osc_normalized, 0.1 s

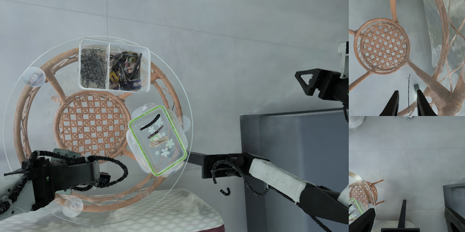R 274 -445 413, 47 0 -88, 0 -100 0, 94. L 21 126 114, -8 -35 -93, -97 22 0, 25. Camera 142 202 898, 3 -44 -90, 1 -90 44

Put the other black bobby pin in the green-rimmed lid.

[0.000, 0.000, 0.000, 0.000, 0.000, 0.000, -1.00, -0.001, 0.000, -0.015, 0.000, 0.000, 0.000, 0.45]
